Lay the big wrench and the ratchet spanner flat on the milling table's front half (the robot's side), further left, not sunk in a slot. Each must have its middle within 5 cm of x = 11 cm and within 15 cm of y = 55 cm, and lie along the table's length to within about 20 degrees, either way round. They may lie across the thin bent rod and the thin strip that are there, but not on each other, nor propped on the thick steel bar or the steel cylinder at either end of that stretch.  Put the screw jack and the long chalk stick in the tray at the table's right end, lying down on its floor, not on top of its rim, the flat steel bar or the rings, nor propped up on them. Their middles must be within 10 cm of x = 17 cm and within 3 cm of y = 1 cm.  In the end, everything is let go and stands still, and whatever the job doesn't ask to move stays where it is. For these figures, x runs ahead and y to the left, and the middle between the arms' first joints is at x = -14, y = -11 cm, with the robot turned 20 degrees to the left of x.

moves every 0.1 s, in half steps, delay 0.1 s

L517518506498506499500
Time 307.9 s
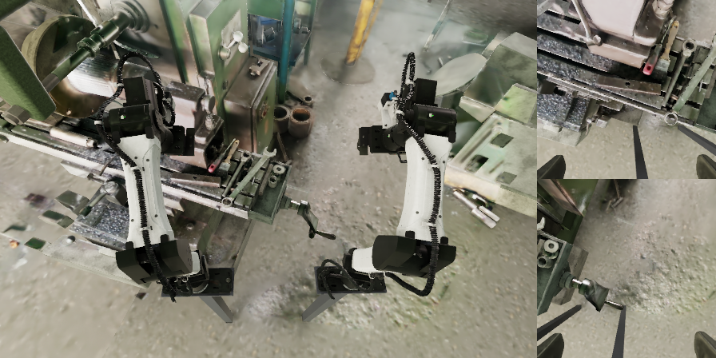C558 R577650370498587549600501502094 L441651368499587549600502500094

L535534510496510500500
L568566521494520499487
L588582530496524500487
L595592542499526502484
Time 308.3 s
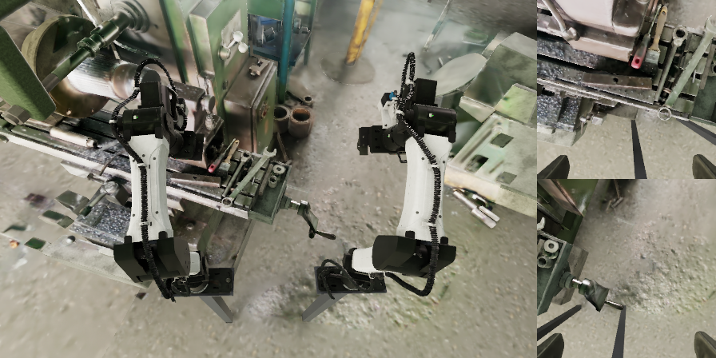C558 R577650370498587549600501502094 L449660369504590543600500490085

L592588550503524504491
L588588561505524503487
L588596572504524502491
L586604576502524501486
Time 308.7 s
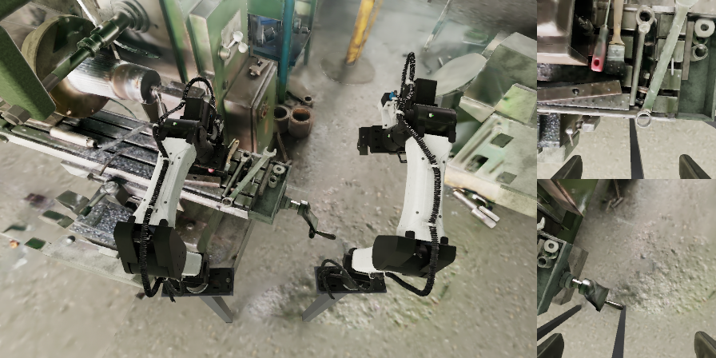C558 R577650370498587549600501502094 L466677373511593536596500472067

L587604578502526501490
L585602582504528502486
L586602585504530502491
L578594579504532502488
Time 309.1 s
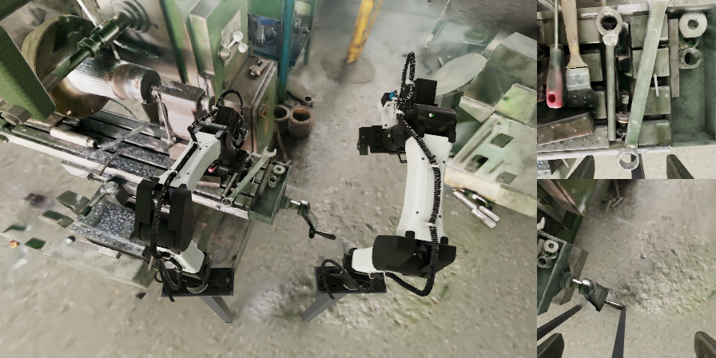C558 R577650370498587549600501502094 L479696383514595529591499458050

L572584572504530500493
L555552561507524499494
L546522557511520496500
L532496544511514494500
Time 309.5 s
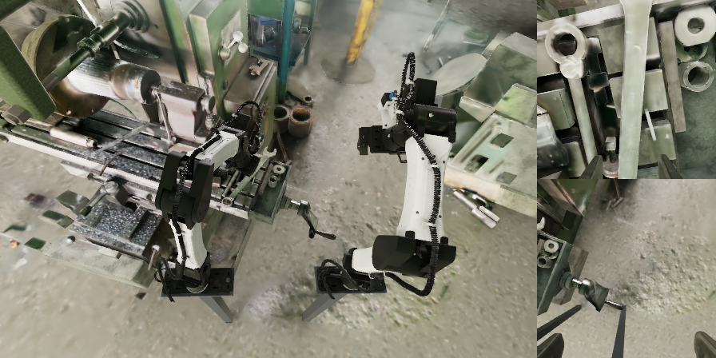C558 R577650370498587549600501502094 L487712390515596523585500447039

L525486532510510494500
L520486518507508494500
L518488513504506495500
L516490512504506495500
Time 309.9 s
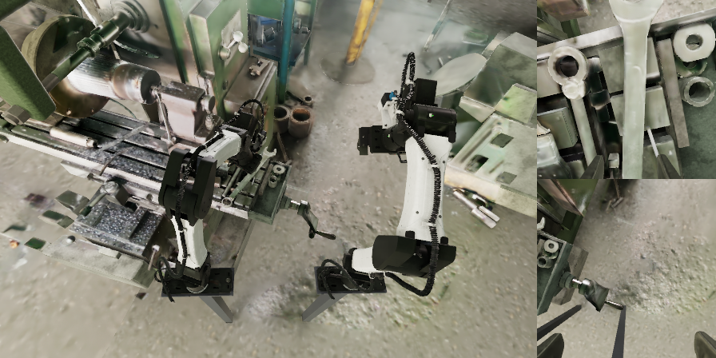C558 R577650370498587549600501502094 L489713393516595526584501445039

L516490512503506495500
L515492511503506495500
L510494507
L506500501
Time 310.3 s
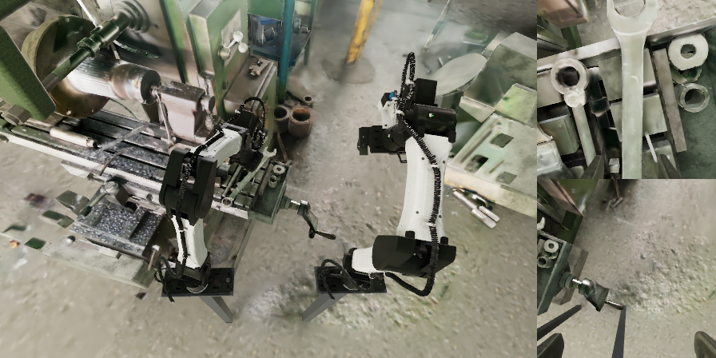C558 R577650370498587549600501502094 L490711395518594528582501443039

L504502497
hold
hold
hold
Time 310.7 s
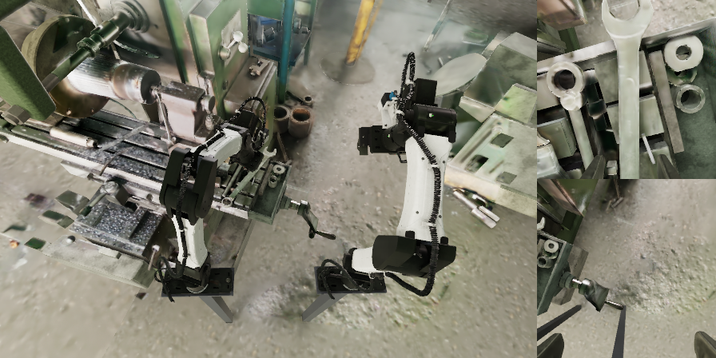C558 R577650370498587549600501502094 L491711395519594527582500443039

hold
L504528506
L509558513500498500500
L509562513
L505566504
L497562496
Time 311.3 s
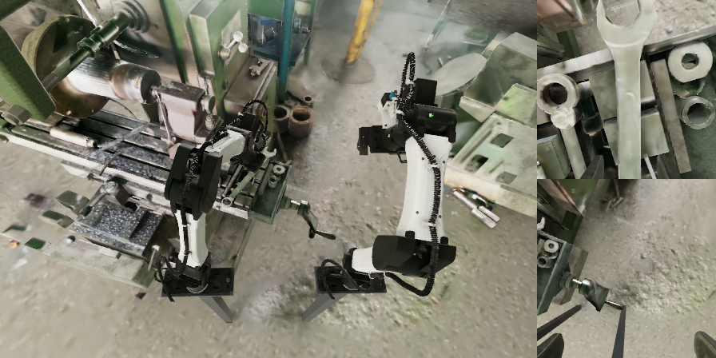C558 R577650370498587549600501502094 L493717397519594527581500442039

L494552493
L494544490
L493528488
L493520488
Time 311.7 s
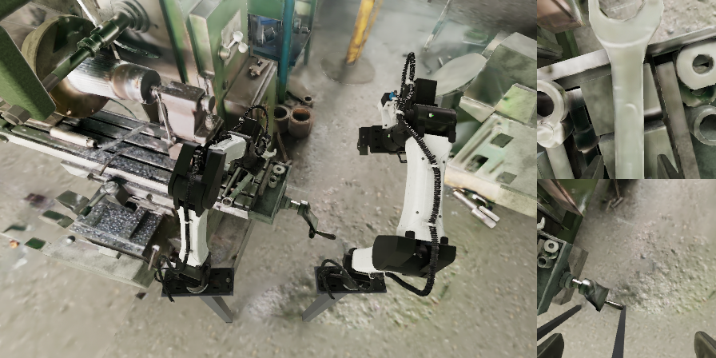C558 R577650370498587549600501502094 L493722398520594528581500442039

L492520485496496503500
L490520484495496502500
L491520482495496502500
L491520482494496504500
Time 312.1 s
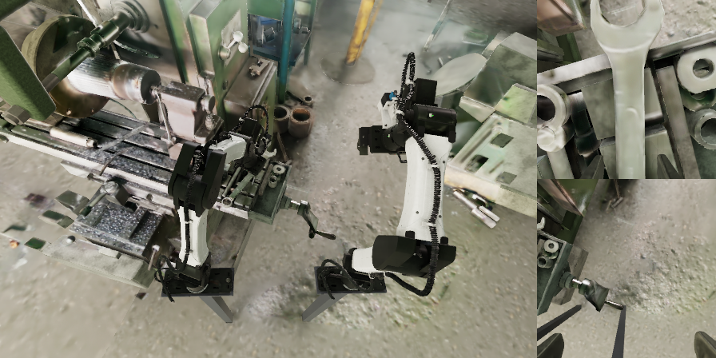C558 R577650370498587549600501502094 L493723399520594529581501442039

L492516485495496502500
L494508490
L495506496
L496502498
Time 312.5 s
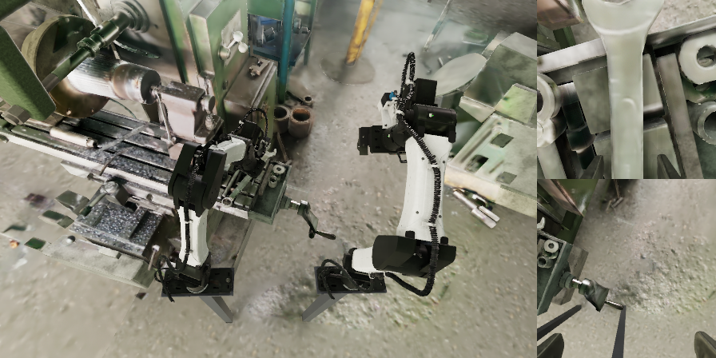C558 R577650370498587549600501502094 L493725396519594527582500442039

L497498501502498501461
L497498501502498501461
L500498500500500500479
L499498502500500500479
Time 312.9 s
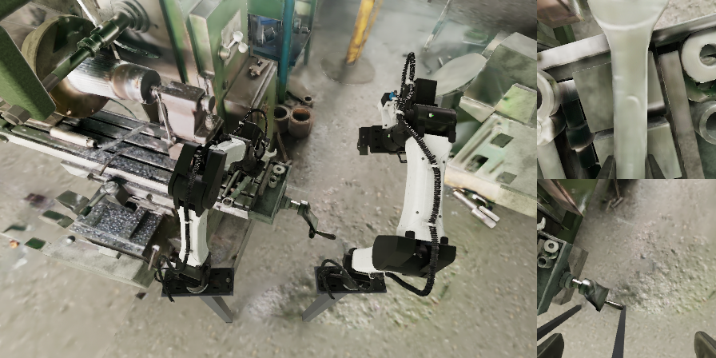C558 R577650370498587549600501502094 L492725396519594527582500443022

L499498502500500500479
L500496500
L499494502
L499484502
L500474500
L499456502
L500436500
L499412502
L501392507
L503398512508500497490
L505404518513500495490
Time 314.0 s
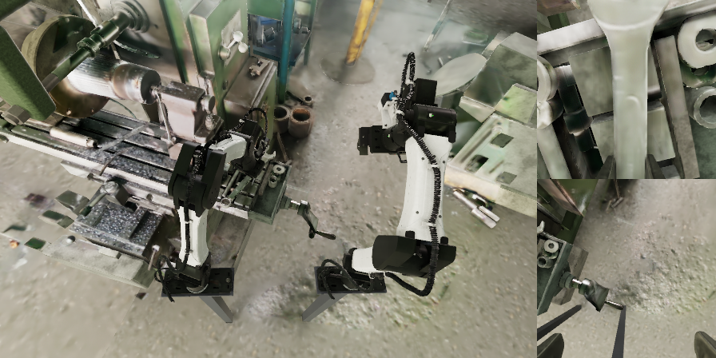C558 R577650370498587549600501502094 L492723394516596521582498443022

L506414520516500494490
L508418521518500495490
L508418526519500493490
L509418528520500494490
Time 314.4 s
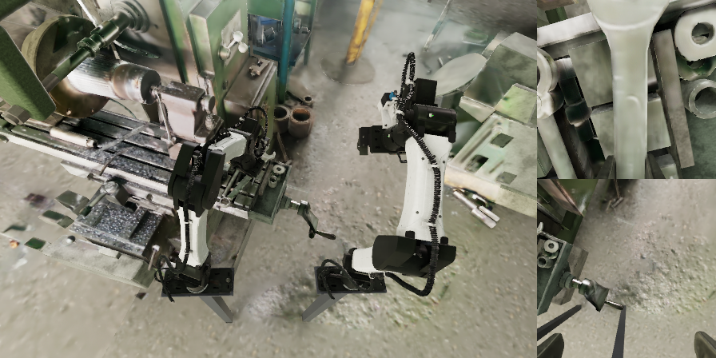C558 R577650370498587549600501502094 L491722393516597519582498443022

L509422528520500494490
L507442523516500494490
L503470512508500497490
hold
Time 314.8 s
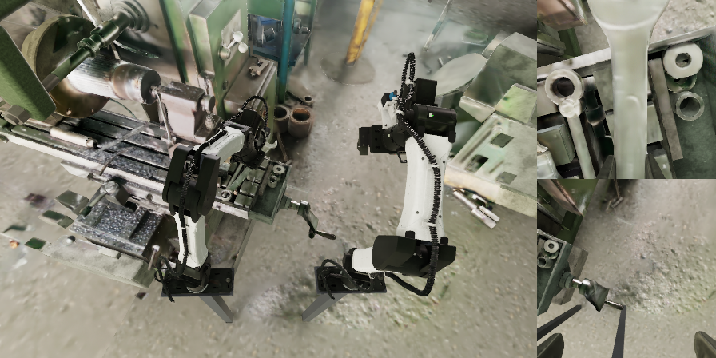C558 R577650370498587549600501502094 L493711397519594528582500443022

L497512496
L497512496
L500512500
L500510500
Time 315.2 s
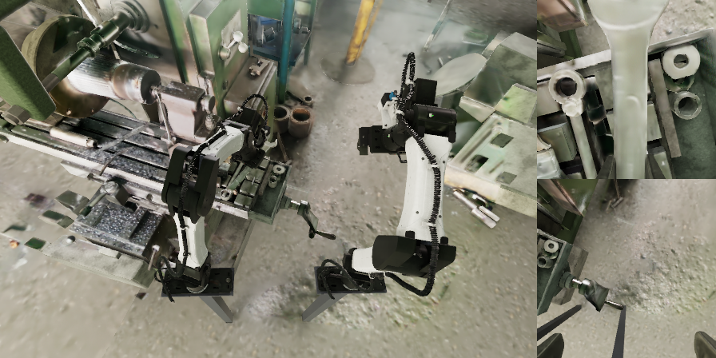C558 R577650370498587549600501502094 L492710396519594527582500443022

L500510500
L499510502
L499510502
L502510501
L502510501
L498510490499490502490
L493508477499480502490
L488508455499462502490
L484500435502446501490
L482478430507436499490
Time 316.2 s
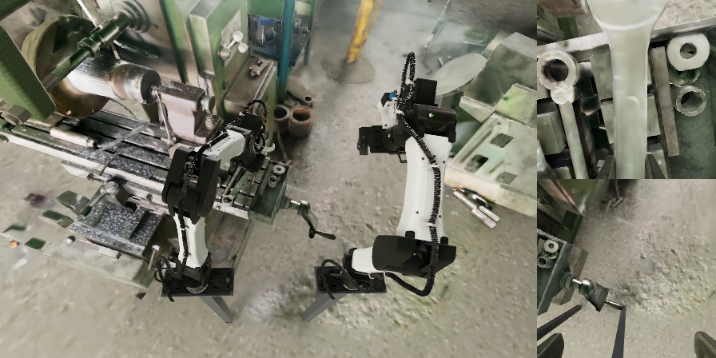C558 R577650370498587549600501502094 L491715391514596524587499452022

L481462438514428498490
L479460446517424497490
L474472443513422500490
L468480436511420501490
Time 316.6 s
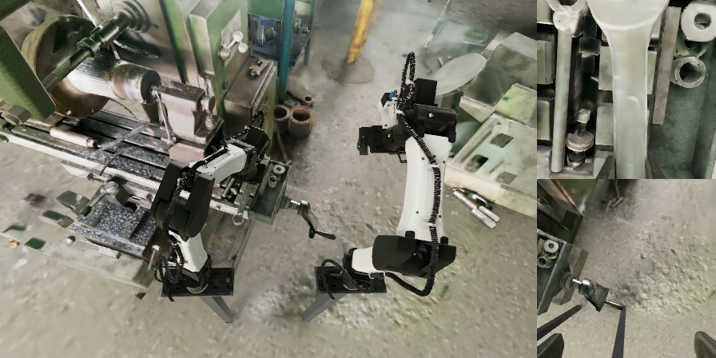C558 R577650370498587549600501502094 L490712379506596529598500480022

L462486431507420503490
L451486426505418504490
L441488424502418505490
L428490427501418507490
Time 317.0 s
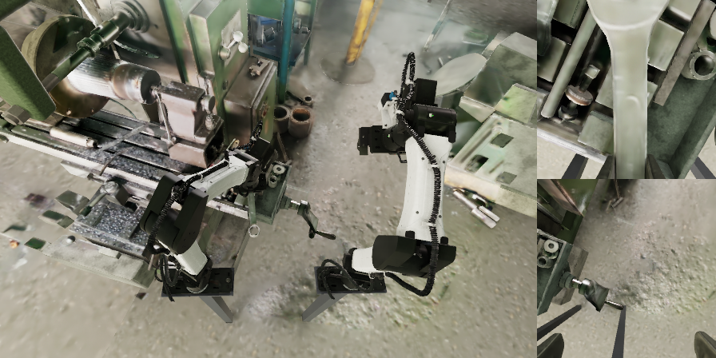C558 R577650370498587549600501502094 L489711370498595532599497514022

L419492427500420509490
L403494434501420512490
L390496437501422512490
R481514502498502499500 L360496459501426512490
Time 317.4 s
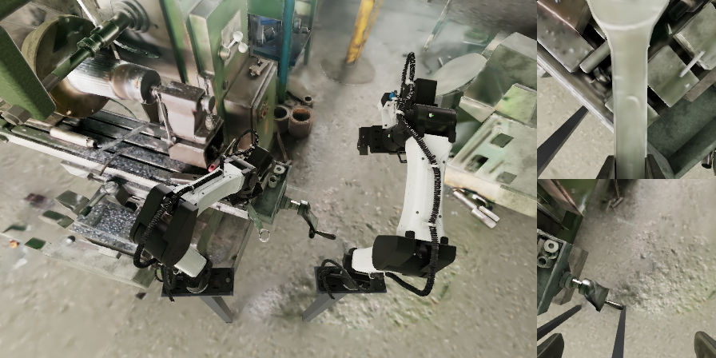C558 R577650370498587549600501502094 L483710362490595530588495548022

R462528506496504500500 L333496479501428512490
R425554513493508501500 L315496504501442512490
R405566519494514499500 L320500517499458511490
R396572524496520498500 L332502525499474511490
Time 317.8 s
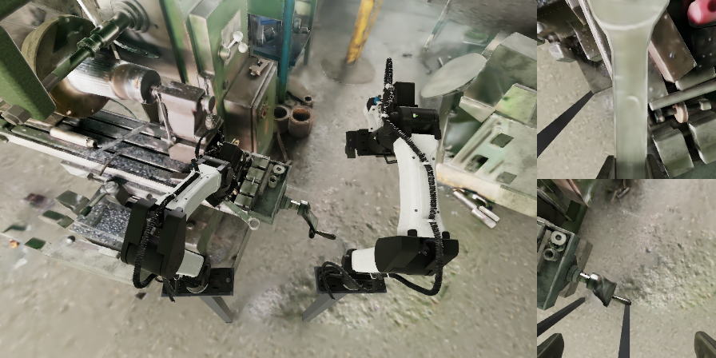C558 R567657371496590543600502505094 L460709363480595525563492578022

R398572529499526497500 L346502536501486507490
R402574535499532497500 L358504548503492504490
R399582541497534496500 L363502561502494501490
R396586542496532498500 L360494576508494502490
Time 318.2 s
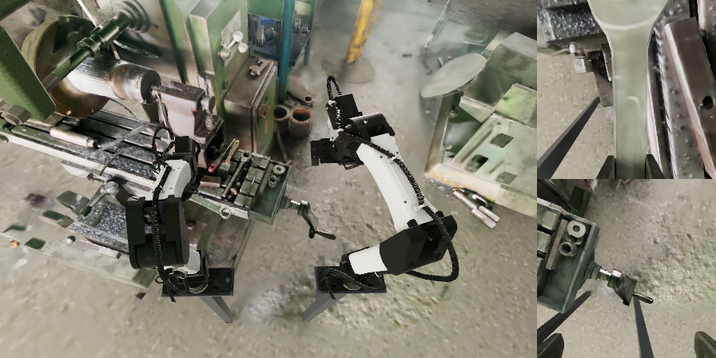C558 R547670372498593537600501502094 L433710366475595519547495588022

R395586539496532498500 L359486584513494501490
R394586537498530499500 L358490586512494503490
R393586536497530501500 L359494584510492502490
R388582536497528501500 L363502588510494502490
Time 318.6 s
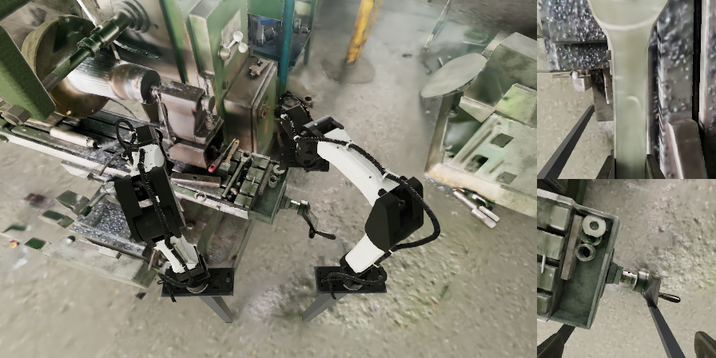C558 R528685376503595530600499493094 L410711377474595519537492592022

R384574540499526502500 L366506592508496502490
R380568543501524503500 L370512598508500502490
R380570539500524504500 L375514602505502503490
R394566532499522502500 L393518591
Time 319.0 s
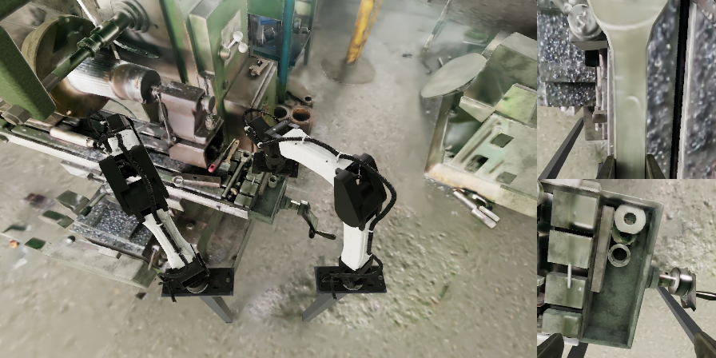C558 R509700380505597524599498485094 L388713392472594521531488594022

R406562526497520501500 L411520577
R434544518497516501500 L442518548495506497490
R456530510498512499500 L466514526494506495490
R481516502498510499500 L488508503494506495490
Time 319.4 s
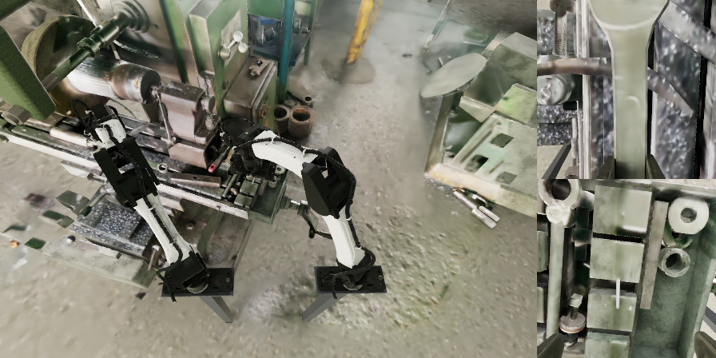C558 R494710384505597523597500478094 L373717406470592524532486594022

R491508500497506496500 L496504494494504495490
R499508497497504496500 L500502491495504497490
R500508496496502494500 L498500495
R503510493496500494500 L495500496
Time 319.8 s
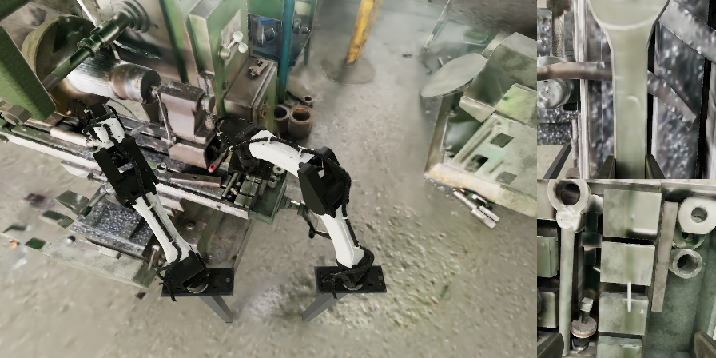C558 R492710385504597524597502475094 L372717406472593523532487594022

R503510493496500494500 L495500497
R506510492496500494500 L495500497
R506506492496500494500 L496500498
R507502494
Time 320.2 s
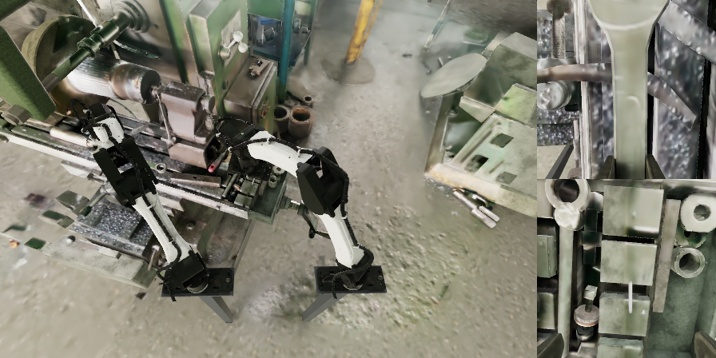C558 R491711385505597523597501475094 L372717406472593522533487593022

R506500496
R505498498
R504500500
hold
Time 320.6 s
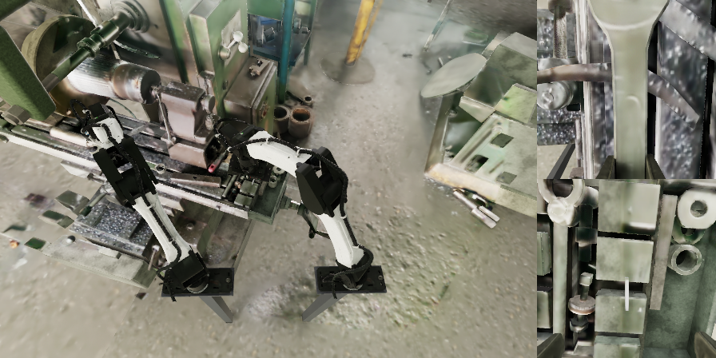C558 R492711384506597522597499475094 L372717406473594522533488593022

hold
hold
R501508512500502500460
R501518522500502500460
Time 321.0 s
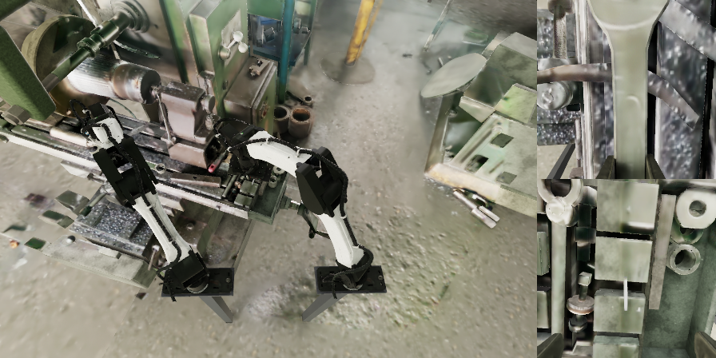C558 R492711384507597522597499475086 L372717406473594522533488593022

R501526521500502500460
R503530512500500500471
R503532512502502501479 L501518503493500501490
R503540512503502504493 L501538503487500505490
